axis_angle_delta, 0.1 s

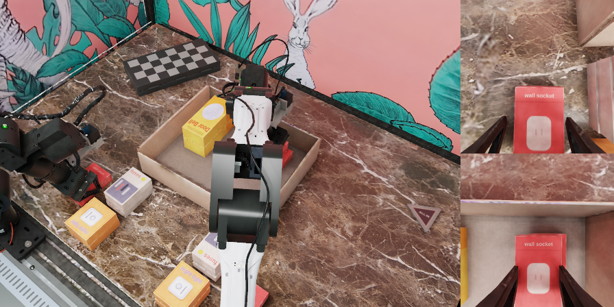R 479 -49 55, 43 0 -90, 3 -100 1, 52. L 175 242 24, 47 1 -88, -1 -100 -1, 76. Camera -98 -377 813, 52 39 -76, 60 -80 0

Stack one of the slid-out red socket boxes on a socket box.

right position: -0.9 0.0 5.4; rotation: -0.09 0.99 0.08 0.3; gripper: 4.4
left position: 0.6 -0.5 5.8; rotation: -0.54 -0.81 -0.23 1.3; gripper: 7.6
